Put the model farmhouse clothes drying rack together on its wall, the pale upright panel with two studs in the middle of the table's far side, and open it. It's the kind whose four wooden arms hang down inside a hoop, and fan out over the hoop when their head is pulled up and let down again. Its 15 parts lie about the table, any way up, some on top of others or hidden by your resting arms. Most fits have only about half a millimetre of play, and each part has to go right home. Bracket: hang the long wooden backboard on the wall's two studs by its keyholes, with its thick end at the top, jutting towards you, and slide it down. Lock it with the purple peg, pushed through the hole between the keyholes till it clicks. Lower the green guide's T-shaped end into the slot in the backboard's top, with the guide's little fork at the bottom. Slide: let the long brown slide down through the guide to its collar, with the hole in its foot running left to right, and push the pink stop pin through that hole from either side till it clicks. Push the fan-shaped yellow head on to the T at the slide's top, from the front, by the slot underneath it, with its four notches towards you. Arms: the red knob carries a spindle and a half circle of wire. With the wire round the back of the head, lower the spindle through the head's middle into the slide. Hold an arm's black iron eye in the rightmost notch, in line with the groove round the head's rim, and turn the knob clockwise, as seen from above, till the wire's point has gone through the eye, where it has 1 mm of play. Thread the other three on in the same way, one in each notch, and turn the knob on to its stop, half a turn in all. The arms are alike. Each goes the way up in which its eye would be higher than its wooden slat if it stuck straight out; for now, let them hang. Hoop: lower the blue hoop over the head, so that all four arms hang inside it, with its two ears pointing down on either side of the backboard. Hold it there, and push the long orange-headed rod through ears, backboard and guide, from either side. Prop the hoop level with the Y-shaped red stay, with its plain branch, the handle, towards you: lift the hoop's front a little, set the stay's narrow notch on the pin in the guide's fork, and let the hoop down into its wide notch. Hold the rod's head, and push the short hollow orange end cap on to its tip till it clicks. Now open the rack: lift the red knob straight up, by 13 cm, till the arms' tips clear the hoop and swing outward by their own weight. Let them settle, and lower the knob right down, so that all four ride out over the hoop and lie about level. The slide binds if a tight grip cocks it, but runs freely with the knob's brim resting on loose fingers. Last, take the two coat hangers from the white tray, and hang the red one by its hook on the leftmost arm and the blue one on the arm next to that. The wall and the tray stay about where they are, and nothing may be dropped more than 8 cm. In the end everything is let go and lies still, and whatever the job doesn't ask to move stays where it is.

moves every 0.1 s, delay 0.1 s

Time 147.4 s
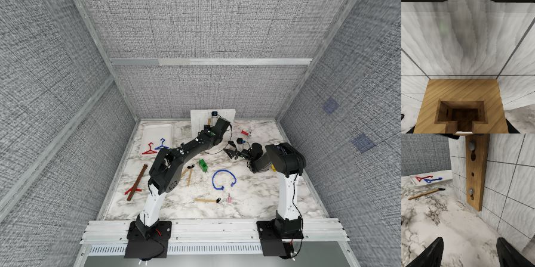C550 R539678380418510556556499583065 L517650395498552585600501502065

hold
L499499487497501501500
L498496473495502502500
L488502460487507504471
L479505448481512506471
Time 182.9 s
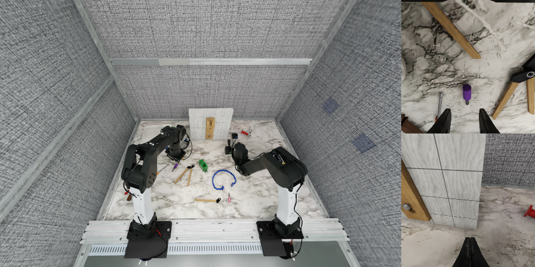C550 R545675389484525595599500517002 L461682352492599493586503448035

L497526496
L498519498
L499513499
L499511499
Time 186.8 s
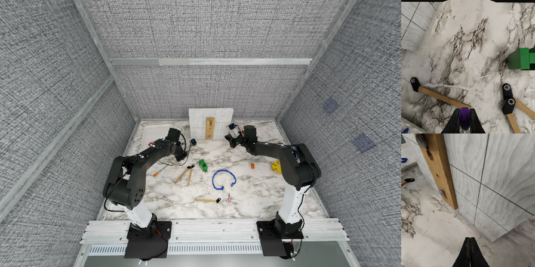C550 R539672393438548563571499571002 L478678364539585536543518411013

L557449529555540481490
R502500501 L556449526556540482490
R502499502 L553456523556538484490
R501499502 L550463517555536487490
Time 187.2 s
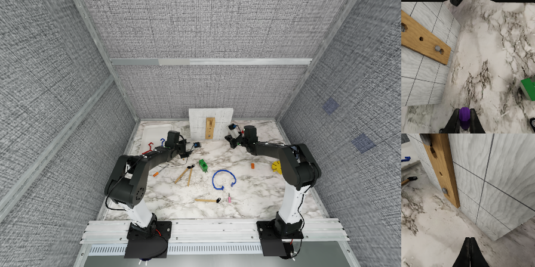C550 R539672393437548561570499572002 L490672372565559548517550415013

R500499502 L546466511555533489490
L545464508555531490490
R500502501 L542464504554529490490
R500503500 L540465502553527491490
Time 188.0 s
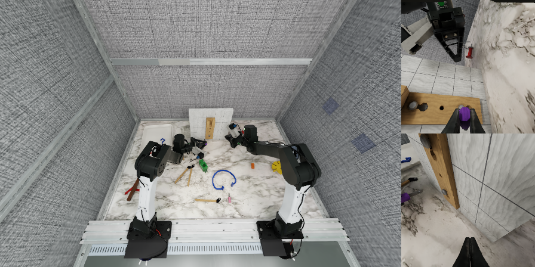C550 R539672393437548561569499572002 L509673381592514536496596473013

L519478498525513495490
L515481499518509496490
L511482500513507497490
L510482501510506497490
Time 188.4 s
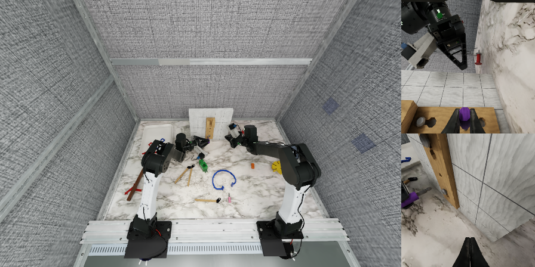C550 R539672393437548561569499572002 L513672384595505529497600491013

L508482502509505497490
L507485503507504498490
L506487501506503498490
L505487500505503498490
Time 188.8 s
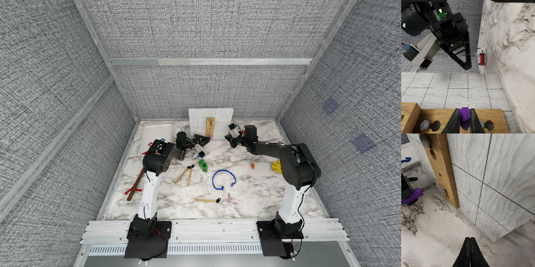C550 R539672393437548561569499572002 L514670386596503527498600496013

L505489498504503498490
L505490497504503498490
L505490496504503498490
L505489496504502498490
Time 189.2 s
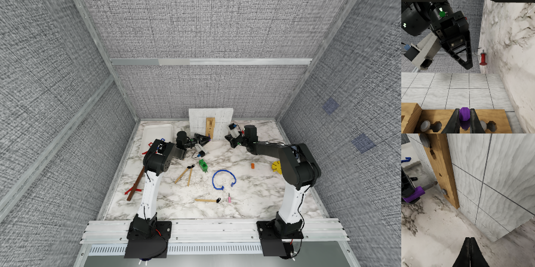C550 R539672393437548561569499572002 L514670386596503527498600496013

L505488496504502498490
L504489497504502498490
L503490498503502498490
L503491498
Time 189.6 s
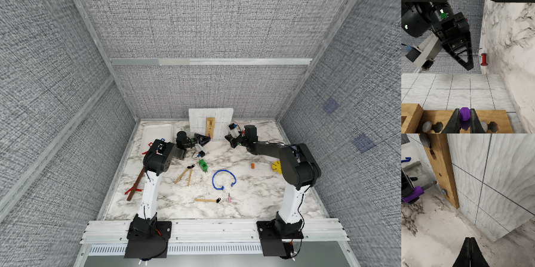C550 R539672393437548561569499572002 L515669386597501526499600499013

L502494499
L502497499
L502498499
hold
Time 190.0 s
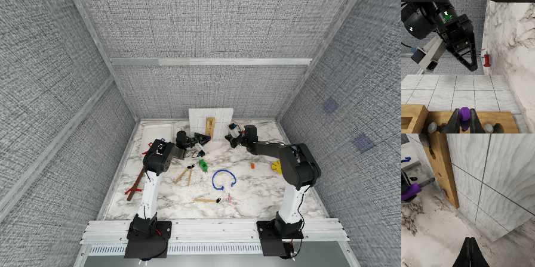C550 R539672393437548561569499572002 L515668386597500525500600499013

hold
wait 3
L500499503
L500498504
L501499505
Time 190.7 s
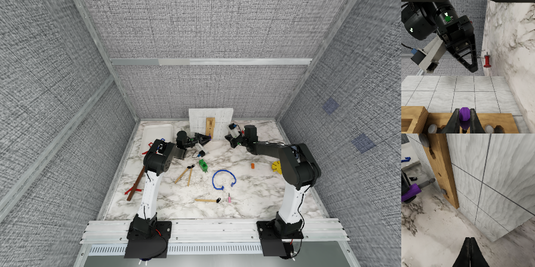C550 R539672393437548561569499572002 L515667386597499525500600500013

L500502504499499501490
L500504503
L500506502
L500505502
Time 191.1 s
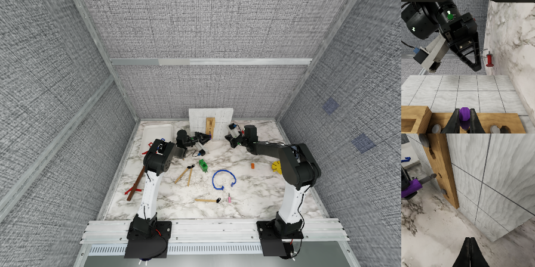C550 R539672393437548561569499572002 L516666387597499525501600501013

L500504501
L500504501
L500504501
L500503501
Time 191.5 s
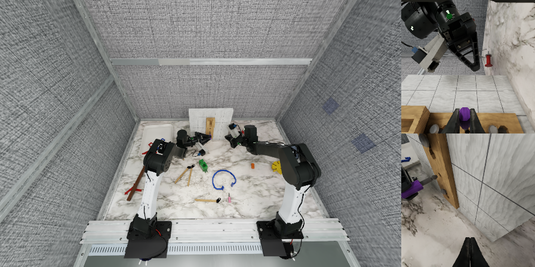C550 R539672393437548561569499572002 L516667387597500525500600499013

L500502501
hold
hold
hold
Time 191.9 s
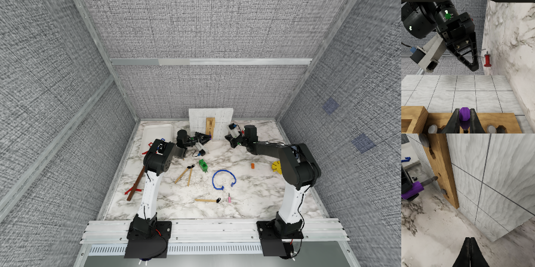C550 R539672393437548561569499572002 L516667387597500525500600500013

L499501501
L498501502500499499490
L498501502
L498501502
L498501502
L498502502
L498502502
L498503501
L498502501
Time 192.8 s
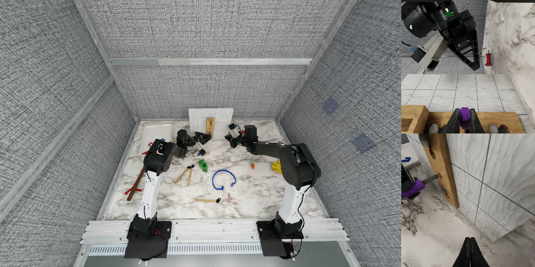C550 R539672393437548561569499572002 L516667388597500525500600500013

L498501501
hold
hold
hold
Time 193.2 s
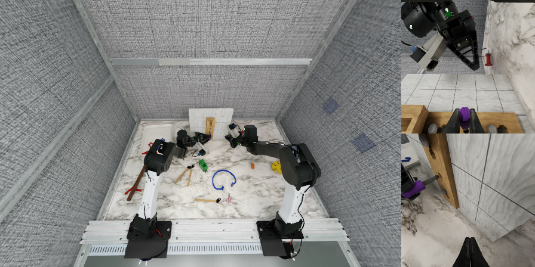C550 R539672393437548561569499572002 L516667388597500525501600500013

L499501501
L499501501
hold
L499500502
L499499502
hold
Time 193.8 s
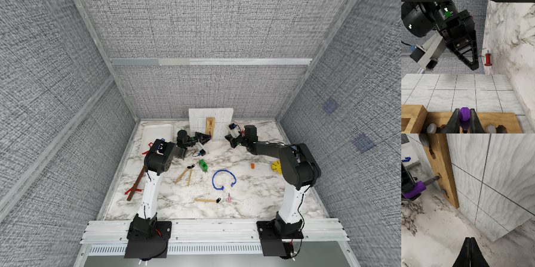C550 R539672393437548561569499572002 L516667388597499525501600500013

hold
L499501501
L499501501
L499502501
L499502501
hold
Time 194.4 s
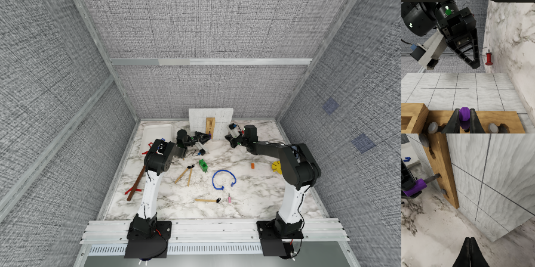C550 R539672393437548561569499572002 L515667388597499526501600500013

L500501501
hold
L500500502
L500500503
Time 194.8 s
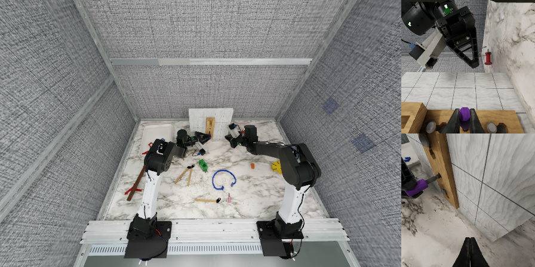C550 R539672393437548561569499572002 L515667389597500526501600500013

L500500502
hold
hold
hold
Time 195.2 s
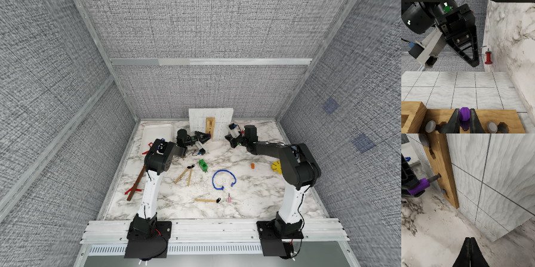C550 R539672393437548561569499572002 L515667390597500526501600500013

L500500502
L500500505
L500500508
L500501509
L500501509
L500501509
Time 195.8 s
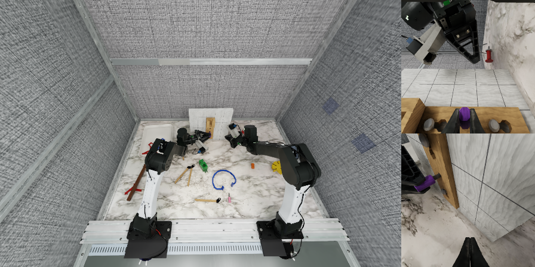C550 R539672393437548561569499572002 L515667393596499526501600500013

L500501510
L500501510
L500501508
L500501504
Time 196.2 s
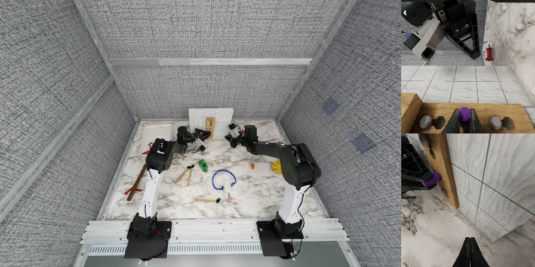C550 R539672393437548561569499572002 L515667395597499525501600500013

L501501503
L501500503
L501500503
L501500503
L501501503
L501500503
L500500503
L500500503
L500501503
L500501503
L500500503
L500501503500498500514
L500500503500498500514
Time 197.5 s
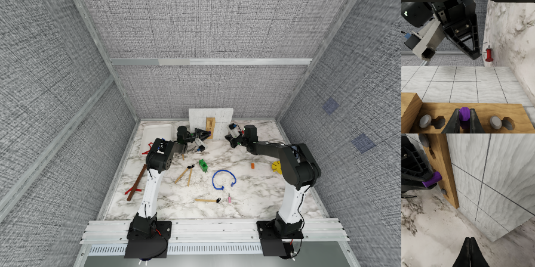C550 R539672393437548561569499572002 L515667395597499524501600500014

L499501504500498500512
L500501498
L500500497
L501500496
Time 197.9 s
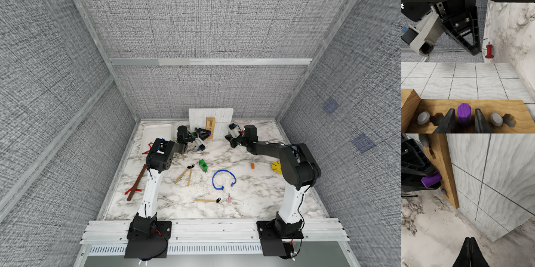C550 R539672393437548561569499572002 L515667397596500527501600500026

L500500497
L500500497
L500500497
L500500497
L500500497
L500500497
L500500497
L500500498
L500501498
L500500498
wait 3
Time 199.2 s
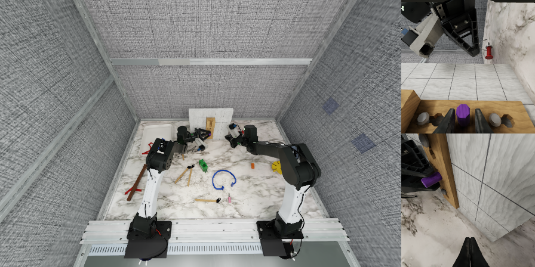C550 R539672393437548561569499572002 L515668396597500526501600500026

hold
hold
R501493487502502502540 L493498497
R502485475505504505540 L487498494501501500500
R496486457503508504533 L480498493
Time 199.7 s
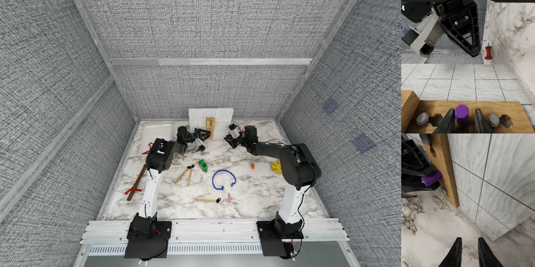C550 R540675389438549561570501571041 L514669395597500526501600500026

R486480451504511504513 L473495495
R473482447504513503507 L475495496
R470490446502515503500 L479493498499499500500
R472498448500518502500 L490484499
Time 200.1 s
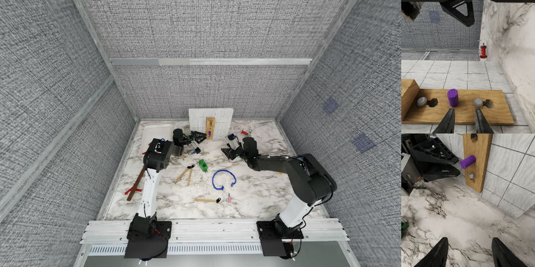C550 R532673368441548565574501567054 L506673394596501526500600497026

R475501450499520502500 L497481499503500499500
R475500454501521502500 L500478500504500499500
R475498458502521503500 L500477501504500499500
R473504466503519503500 L500477501504500499500
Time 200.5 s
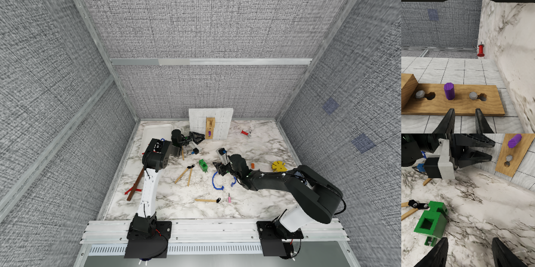C550 R520677350447551568579501561054 L506673393596501526500600496026

R471510473504517503500 L500477501504500499500
R477517485503514501500 L500480501503500499500
R483519494502511500500 L500488500
R490503505503509502500
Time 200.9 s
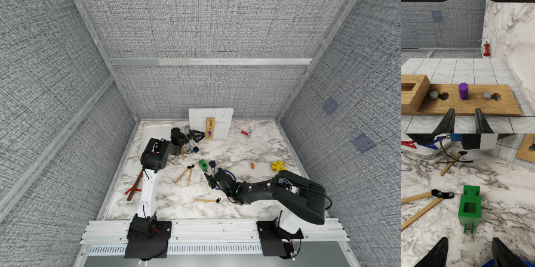C550 R509684337454552572584499555054 L506667394596499526501600501026

R495492509504508504500 L500504500
R497488509503506504500 L500504500
R497491506503504503500 L500504500
R497492504502503502500 L500504500
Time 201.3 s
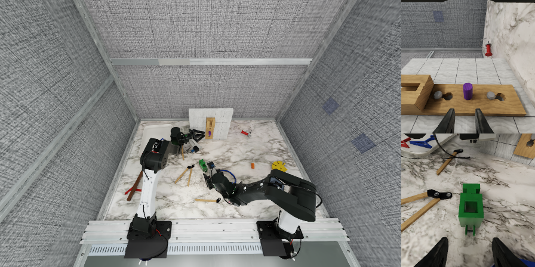C550 R508685338458551575587498550054 L506666394596499526501600501026

R497493504502503502500 L500504500
R497494503 L500504500
R499497502 L500504500
L500504500
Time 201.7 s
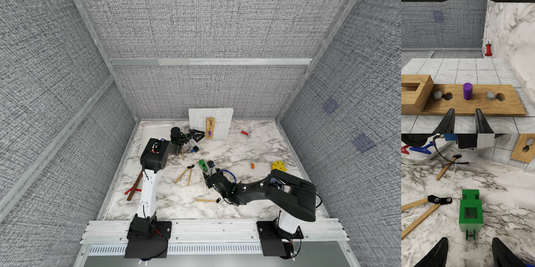C550 R507683339458549577588499548054 L506667394596499526501600500026

L500504500
L500504500
L500503500
L500503500
L500503500
L500503500
L500502501
L500502500
L500502500
L500502500
L500502500
L500502500
hold
L500502500
hold
R494504507500499500500
R489507514501498501500
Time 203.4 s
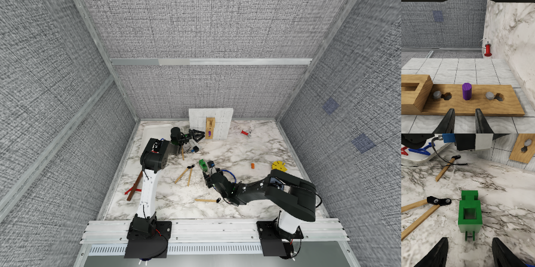C550 R507683339459549577588499547054 L506667394596499526501600500026

R487510520
R489509523501499501500
R492504519
R493501515
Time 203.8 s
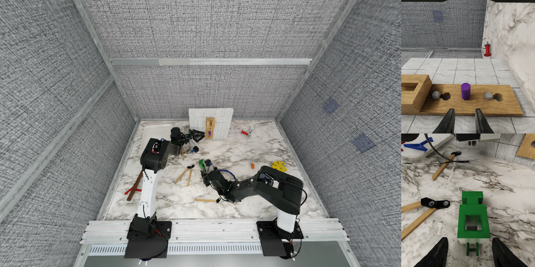C550 R504688344459549577588499548054 L506667394596499526501600499026

R494500510
R495500509
R497500508
R497500508
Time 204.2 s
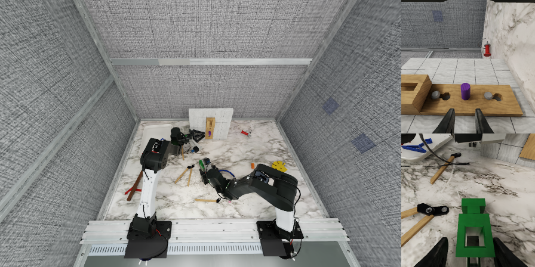C550 R503689346458548577588500548054 L506667394596499526501600499026

R498500507
R499500506
R500499505
R500498505
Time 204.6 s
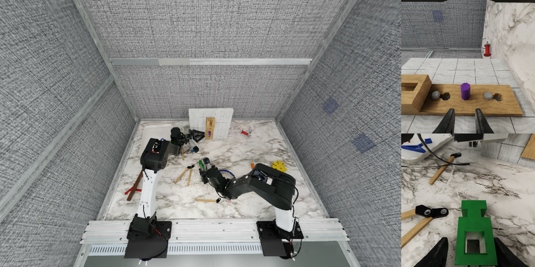C550 R502690347458548577588500548054 L506667394596499526501600499026

R500498504
R500498504
R499499503
R499499502
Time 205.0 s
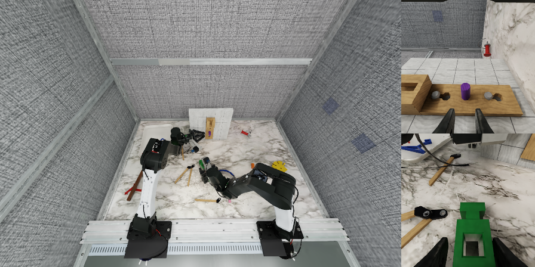C550 R502689348458548577588500548054 L506667394596499526501600499026

hold
hold
hold
R501501500499500500460
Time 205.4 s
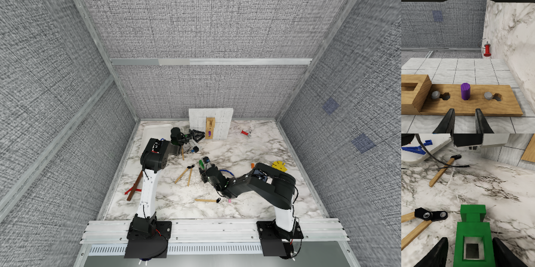C550 R502689348457548577587500549054 L506667394596499526501600499026

R501501500499500500460
R501500500500500500465
R500500499500501499469
R501500499500501499469
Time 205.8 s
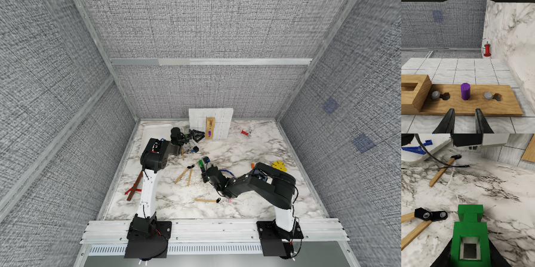C550 R502689349457548576587500549032 L506667394596499526501600499026

R501500500500501499469
R501500500
hold
hold
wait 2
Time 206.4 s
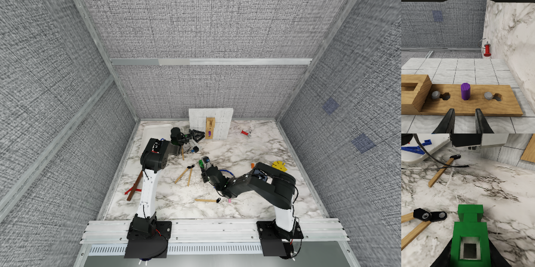C550 R502689349458548577588499548032 L506667394596499526501600499026

hold
hold
hold
R502504498498500498490 L494490501487494492500
R504508497497499497490 L489481501474489484500
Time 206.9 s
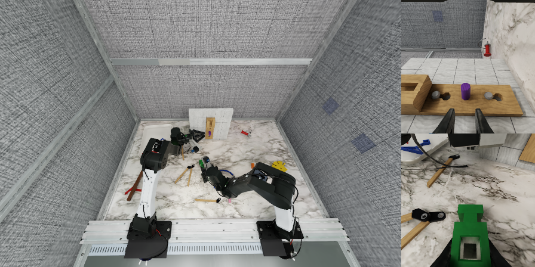C550 R502689349459548577588499548032 L505667393596499527502600497026

R503495498497499497490 L484475497463485478500
R502481498497498497490 L482463496460482474500
R502462507498499498490 L480450496460481472500
R500443517500501501490 L480441498462480471500
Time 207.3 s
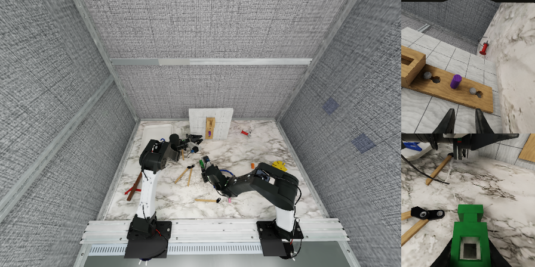C550 R503688348460552576588497548032 L501671390591499541519589460026

R502428532502507503490 L481444498462480471500
R507425537501512502490 L482453496460481470500
R513427537499517500490 L484464498458483470500
R518431535498521498490 L486473501456485470500
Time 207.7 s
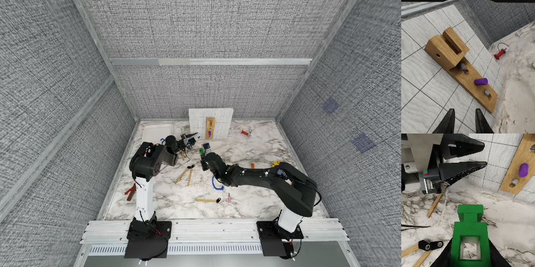C550 R503666359465548580591498540032 L495659387581497559549559436026

R520434532497522498490 L487480510460488471500
R521437529497522498490 L489485516463490473500
R520446527497520498490 L492488518473493479500
R519459526496518497490 L493484519483494484500
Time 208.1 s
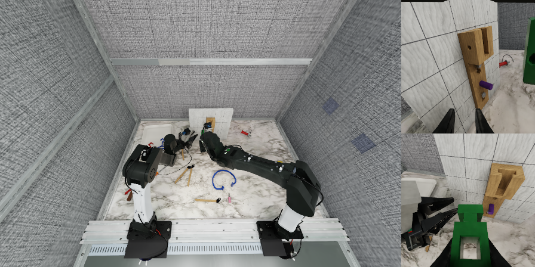C550 R505640371481546587598500521032 L492658389573504568567515427026

R517477528495514496490 L496479514493496490500
R516485532495510496490 L497480509498497494500
R517493535497507498490 L497483506501498496500
R517496537498505500490 L498482506503498498500
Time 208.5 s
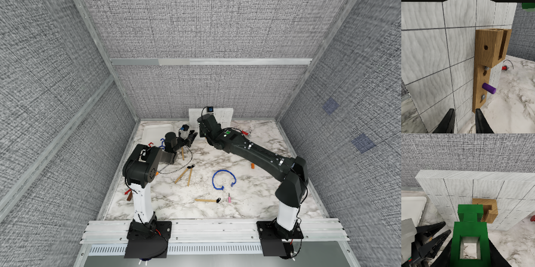C550 R508627382493547588600500508032 L491658391572507570570499428026

R513502528499503500490 L498481506504499498500
R507505520 L498481505504499499500
R500508509 L498482505504499499500
R496507505 L498486503503499499500
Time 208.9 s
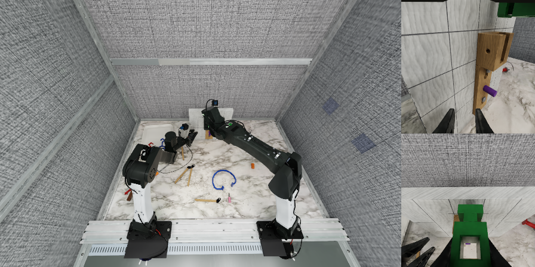C550 R515627391500549587600499501032 L491656392571505570570498429026

R493509503 L498488501
R493512502 L499490500
R494511502 L499491500
R494507503 L500495500
